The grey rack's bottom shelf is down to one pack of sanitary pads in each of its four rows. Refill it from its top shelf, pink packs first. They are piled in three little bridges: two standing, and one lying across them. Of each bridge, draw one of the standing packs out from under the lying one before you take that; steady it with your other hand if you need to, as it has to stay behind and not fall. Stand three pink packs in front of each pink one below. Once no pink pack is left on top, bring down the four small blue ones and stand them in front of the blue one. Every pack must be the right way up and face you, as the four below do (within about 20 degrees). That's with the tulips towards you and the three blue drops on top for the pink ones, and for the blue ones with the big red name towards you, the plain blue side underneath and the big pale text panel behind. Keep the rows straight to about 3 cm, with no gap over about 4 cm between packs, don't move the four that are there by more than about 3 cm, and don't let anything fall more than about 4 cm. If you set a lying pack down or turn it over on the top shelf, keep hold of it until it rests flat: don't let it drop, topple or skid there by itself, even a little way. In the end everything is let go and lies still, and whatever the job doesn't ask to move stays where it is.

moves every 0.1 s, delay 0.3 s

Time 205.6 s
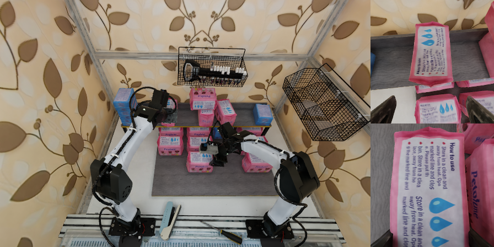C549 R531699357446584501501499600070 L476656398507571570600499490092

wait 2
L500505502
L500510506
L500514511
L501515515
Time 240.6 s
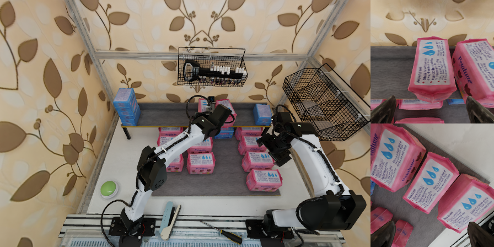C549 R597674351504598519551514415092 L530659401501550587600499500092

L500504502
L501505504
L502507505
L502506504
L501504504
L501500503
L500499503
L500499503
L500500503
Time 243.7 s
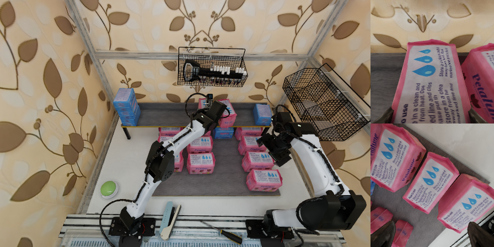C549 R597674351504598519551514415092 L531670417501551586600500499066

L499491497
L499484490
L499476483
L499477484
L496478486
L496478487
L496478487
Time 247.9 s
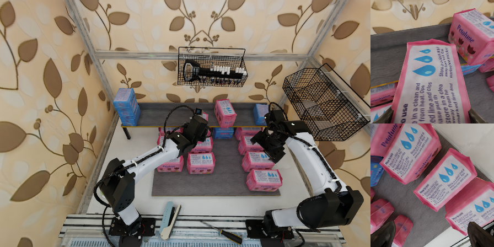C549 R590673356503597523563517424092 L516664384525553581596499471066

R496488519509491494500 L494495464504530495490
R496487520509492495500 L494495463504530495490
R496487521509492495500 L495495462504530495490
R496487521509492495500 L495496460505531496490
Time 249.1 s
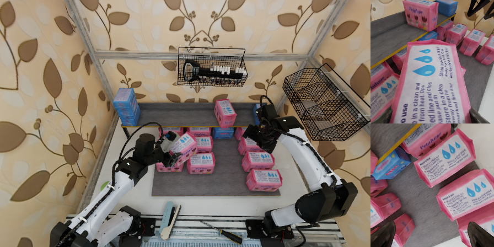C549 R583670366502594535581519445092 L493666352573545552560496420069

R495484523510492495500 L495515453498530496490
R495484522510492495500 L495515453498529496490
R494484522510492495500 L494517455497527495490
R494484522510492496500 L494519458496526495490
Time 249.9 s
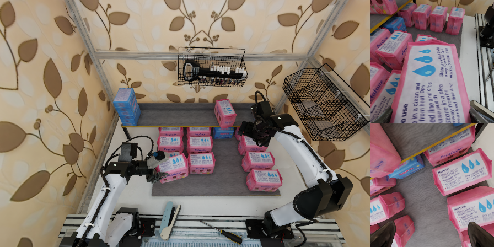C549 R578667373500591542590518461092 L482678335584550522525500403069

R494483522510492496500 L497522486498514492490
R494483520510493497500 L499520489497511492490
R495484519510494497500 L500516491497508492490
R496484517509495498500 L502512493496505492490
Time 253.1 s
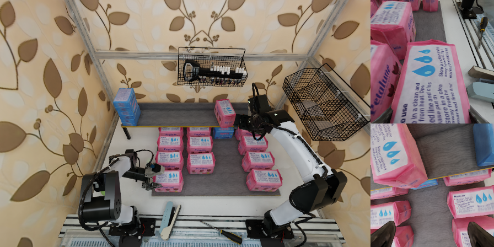C549 R572661384496583556597516484092 L476701331587550499500498400068

L500498502
L500499502
L500499502
hold
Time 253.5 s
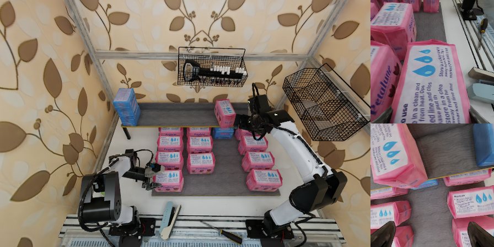C549 R572661384496583556597516484092 L476701331587549499500498400069

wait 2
R497498503501498499500 L500501501501501500525
R494496507503496498500 L500503501501500500525
R490491512505492496500 L500503501501500500522
R486487517508490495500 L499505500
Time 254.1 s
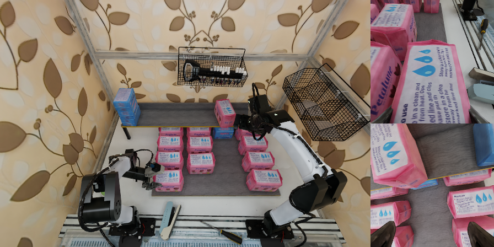C549 R572661384496583556597516484092 L476701332587549500501498400070

R484481522511488494500 L498506498
R482477524512487493500 L498506498
R482476526513486493500 L498502497499501503500
R482476526513486492500 L498497497499501503500
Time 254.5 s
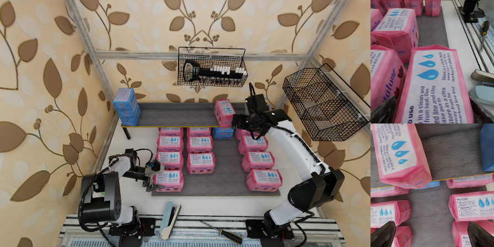C549 R569661386495582557599513491092 L476700333588547501501500400092

R484480525512487493500 L498492497
R485481524512488493500 L498487497
R489485518509491496500 L498491496498501502500
R493489515507494497500 L498491495497501502500
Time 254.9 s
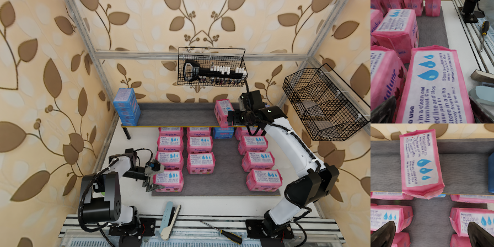C549 R564656392492577563600507505092 L476699333588547501501501400092

R495492514506496499500 L498491494497501502500
R495494513506497500500 L498489495497501502500
R496494512505498500500 L498491495498500503500
R496495511504499501500 L497493496497500503500
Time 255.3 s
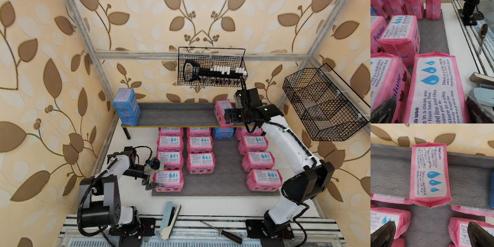C549 R561655396490574566599501514092 L476695333588547501501501400092

R497497510503499501500 L497494496497500503500
R497497510503499501500 L496494498496499503500
R497496510504499501500 L495495498496499503500
R498494509504499501500 L495496497496499503500
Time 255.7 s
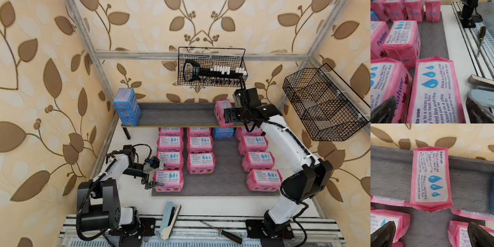C549 R561655397490573567599500515092 L476691333588547501500502400092

R498494508504499501500 L496498497497499503500
R498495507503499501500 L497500496497500503500
R499496507503499501500 L497502496497500503500
R499496506503499501500 L497502496497500503500
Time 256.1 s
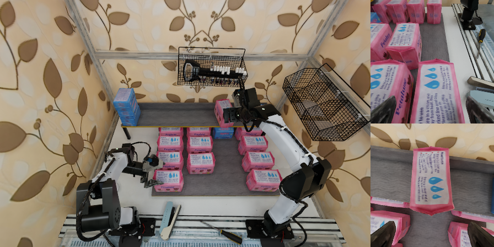C549 R560656398490573568599500515092 L476689334588547502501501400092

R499496506503499501500 L497503497497500503500
R498496505 L497503497497500503500
R498498503 L497503498498500503500
R498499502 L497503498498500503500
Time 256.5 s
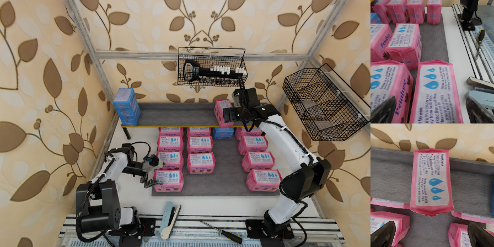C549 R560655399489572568599500515092 L476688333588547502502501400092

L498503499
L499502499
hold
hold
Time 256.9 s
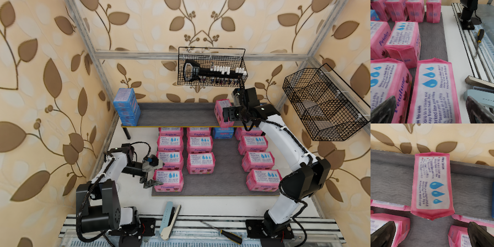C549 R560655400489571569599500516092 L475689333587549501502499400092

hold
hold
R500504505
R501509510
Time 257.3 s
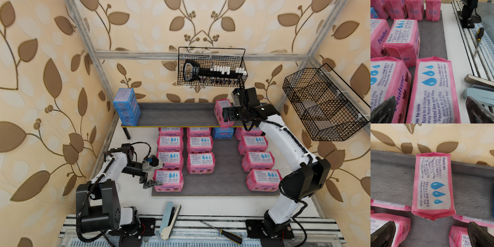C549 R559655400488571569599501516092 L475689333587550501502499400092

R499514515
R499517518
R499519519
R499519519
R500513514
R500512513
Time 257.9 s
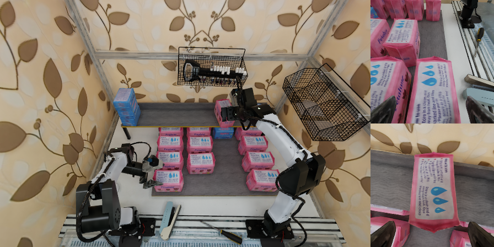C549 R558659404488571569599501516092 L475689333587550501502499400092

R500511511
R500511511
R500511510
R501509509
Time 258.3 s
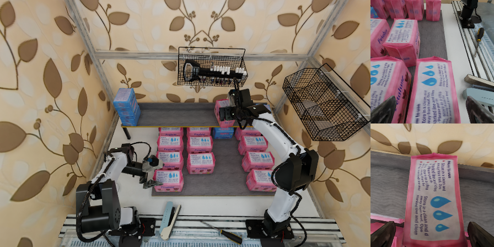C549 R558664409488571569599501517092 L475689333587550501502499400092

R501507508
R502506508
R501505508
R501504507
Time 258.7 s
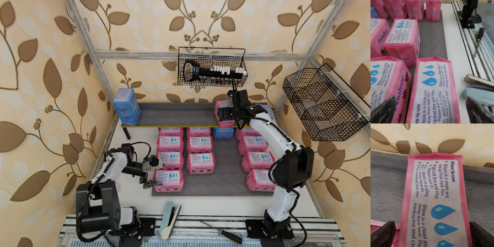C549 R557667411488572569599501517092 L475689333587550501502499400092

R501502505
R502499504
R502497503
R502497502
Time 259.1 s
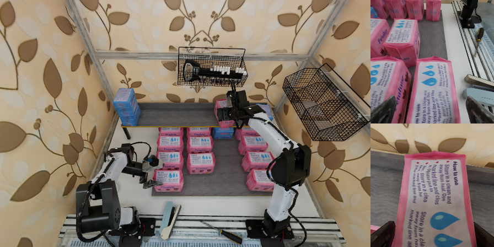C549 R557669413488572569599501517092 L475689333587550501502499400092

R503498502
R503499502
R502499501
hold
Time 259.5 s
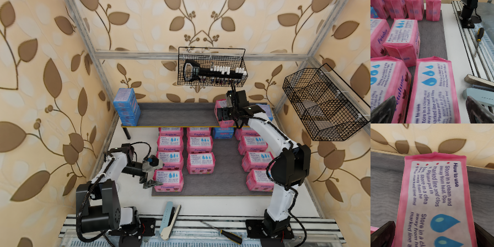C549 R557669413488571569599501517092 L475689333587550501502499400092

hold
hold
R500499500500499500460
R500499500500499500460
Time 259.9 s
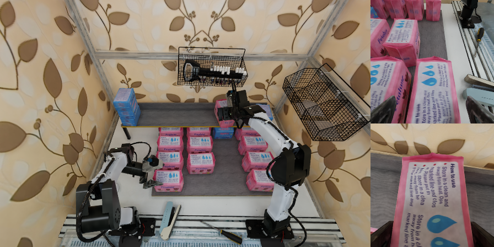C549 R557669414488571569599501516092 L475689333587550501502499400092

R500495499500499500460
R500490498500500500460
R500483491500500500460
R500477484501500500460
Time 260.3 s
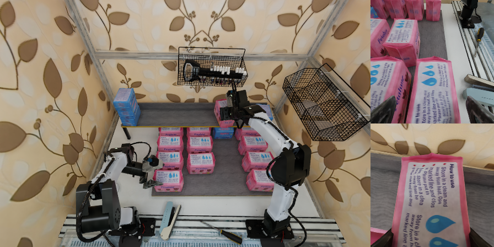C549 R557669414488571569599501517068 L475689333587550501502499400092

R500480485501500500460
R502480487
R502479489
R502479489
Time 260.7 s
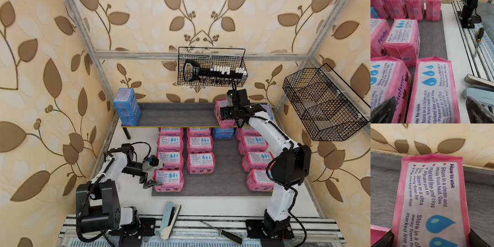C549 R557668413488573568599500517067 L475689333587550501502499400092

R501479490
R501479490
R501480492503501501490
R501485496503501501490
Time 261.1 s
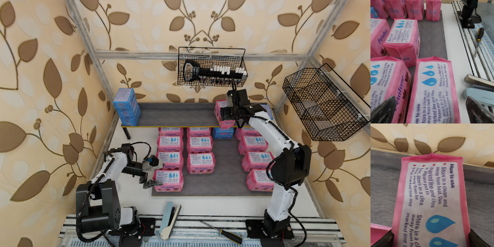C549 R558668412488573567599500517067 L475689333587550501502499400092

R501492500
R501500502
R500502503
R500502503
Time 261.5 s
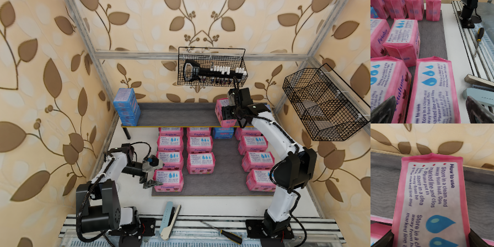C549 R558663410487571569598501517067 L475689333587550501502499400092

R499502502
R499503502
R499504502
R499504502
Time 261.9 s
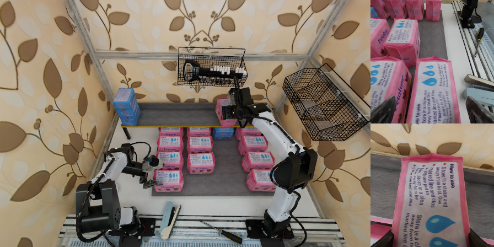C549 R558662410488571569599500516067 L475689333587550501502499400092

R499504502
R499504502
R499504502
R499502493 L497496503500498500500
R499501485 L493492507500495501500
R496501471500495500490 L489487512499491501500
R496499460500492500490 L485482516498488502500
R494491454502487501490 L482478518497485502500
R489485454505483503490 L480476519495483502500
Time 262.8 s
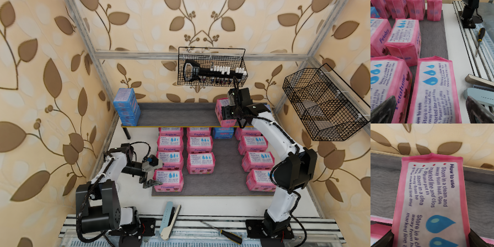C549 R557665407488573568599500517067 L474688334587550504505500400092

R485489454505479503490 L478476520494482503500
R482496454503477503490 L477476521493481503500
R480500455502476503490 L476477521492481503500
R480502455502475503490 L475478521492480504500
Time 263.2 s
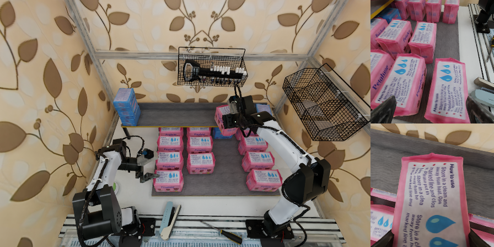C549 R556664395482573566597501526067 L469681340585551517519500402092

R479503454502474503490 L475479521493480505500
R479503453503473503490 L475479521493480505500
R479503452503473503490 L473478524494479505500
R479504451502472503490 L472478526495479506500
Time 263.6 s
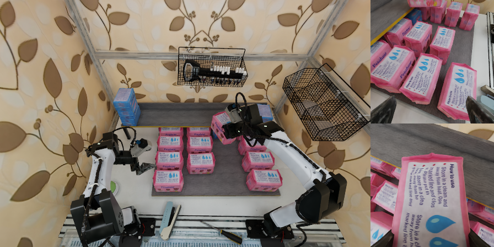C549 R552664382468572562590502544067 L463673347580552530537497407092

R478504451502472503490 L471478527495478506500
R479506450501472503490 L471478527496478506500
R480510447500472503490 L470479528496477506500
R481511446499472502490 L469479529496477506500
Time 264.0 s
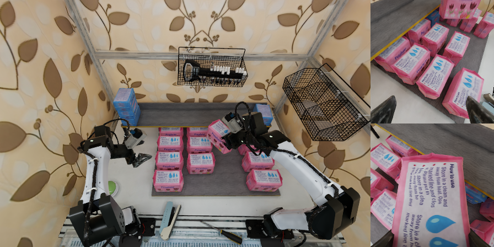C549 R547664367452570553576502565067 L456664354571556542555492417092

R482513446498472502490 L467478531497477506500
R483514447498473502490 L466478532497476506500
R485516450497475502490 L465479532497476506500
R486517451497476501490 L465478532497476507500
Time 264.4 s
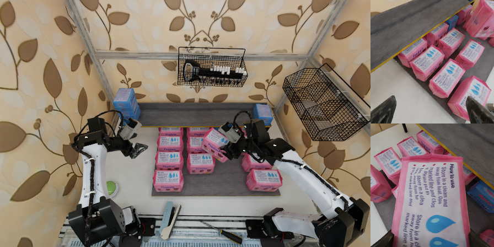C549 R542665356441568544561502579067 L451657360562559551568491427092

R487516455497478501490 L466477532498476507500
R488517458497479501490 L466477531498476507500
R490518461496481501490 L467478529499476507500
R491519463496482500490 L469479529499477507500
